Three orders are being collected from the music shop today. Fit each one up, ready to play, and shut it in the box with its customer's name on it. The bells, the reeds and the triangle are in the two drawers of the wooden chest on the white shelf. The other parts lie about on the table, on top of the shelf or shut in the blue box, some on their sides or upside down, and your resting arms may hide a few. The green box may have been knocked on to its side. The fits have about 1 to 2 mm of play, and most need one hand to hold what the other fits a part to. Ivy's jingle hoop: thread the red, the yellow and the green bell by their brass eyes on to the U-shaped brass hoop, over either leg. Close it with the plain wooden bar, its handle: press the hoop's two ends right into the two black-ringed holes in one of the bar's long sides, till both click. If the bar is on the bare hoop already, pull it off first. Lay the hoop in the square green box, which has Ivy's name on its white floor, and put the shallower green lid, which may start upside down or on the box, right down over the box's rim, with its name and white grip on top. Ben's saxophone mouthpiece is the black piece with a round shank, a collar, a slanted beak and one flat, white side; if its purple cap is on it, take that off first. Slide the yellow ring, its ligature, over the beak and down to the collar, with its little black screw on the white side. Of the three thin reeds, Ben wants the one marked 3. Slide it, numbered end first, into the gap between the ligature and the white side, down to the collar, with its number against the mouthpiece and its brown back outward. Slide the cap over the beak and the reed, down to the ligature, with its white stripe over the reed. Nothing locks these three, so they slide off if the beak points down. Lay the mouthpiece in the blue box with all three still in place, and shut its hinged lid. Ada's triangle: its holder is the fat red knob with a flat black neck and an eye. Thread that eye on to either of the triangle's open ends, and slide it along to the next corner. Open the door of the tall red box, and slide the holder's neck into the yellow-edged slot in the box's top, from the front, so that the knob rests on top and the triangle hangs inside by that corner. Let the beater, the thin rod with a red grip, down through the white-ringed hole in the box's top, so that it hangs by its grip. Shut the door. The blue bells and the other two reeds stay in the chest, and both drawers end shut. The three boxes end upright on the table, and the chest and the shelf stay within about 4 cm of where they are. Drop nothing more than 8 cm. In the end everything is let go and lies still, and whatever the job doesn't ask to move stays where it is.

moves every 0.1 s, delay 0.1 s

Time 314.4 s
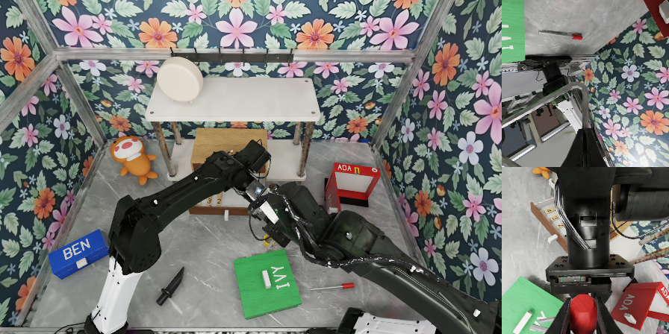C550 R511650350467561572566460564023 L523667352577545454563459566005

hold
hold
hold
hold
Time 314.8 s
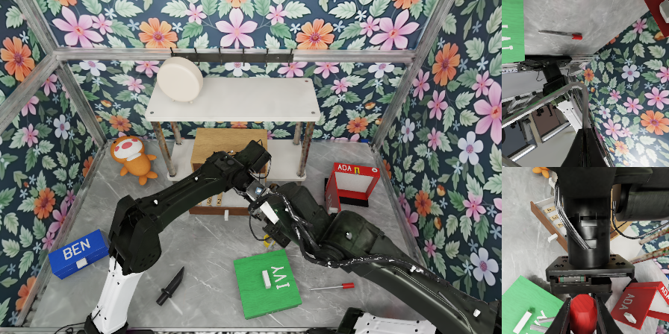C550 R512651350468562572565460564023 L523667351577545454563459565005

L500500501501500500524
L500500501501500500524
L500500501500500500517
R502504498 L499498502
R503506498498500497490 L499498503
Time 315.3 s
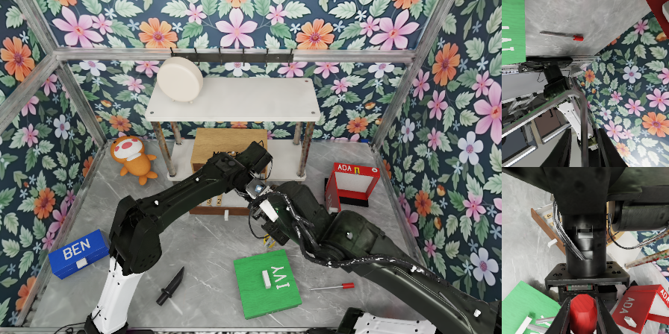C550 R511649350466559573567460563023 L523667351576546454564459565028

R503506498498500497490 L499498503
R503506498498500497490 L499498502
R503506498498500497490 L500498501
R503505498 L500498501
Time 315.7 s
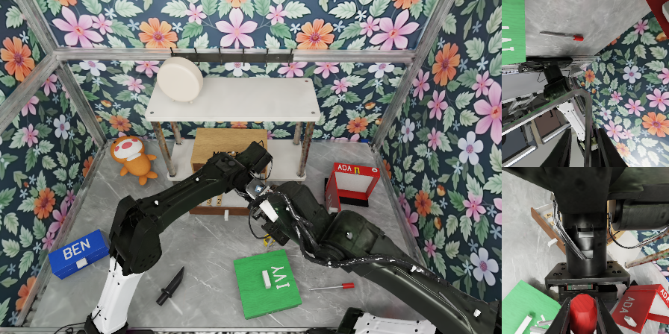C550 R511649350466560573566460563023 L523667351576546454564459565028

R502504499 L500498501
R501502499 L500498500
L500498500
L500498500
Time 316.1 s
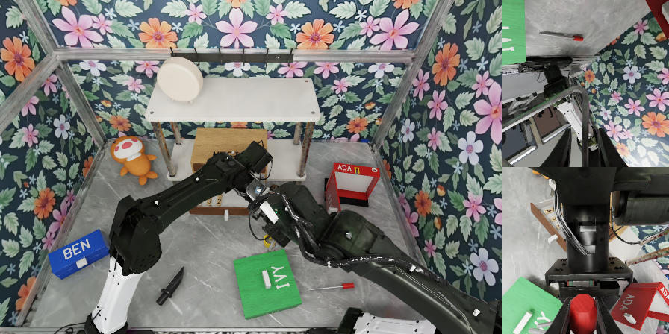C550 R511650350468561572566460564023 L523667351576546454564459565028

hold
hold
hold
hold
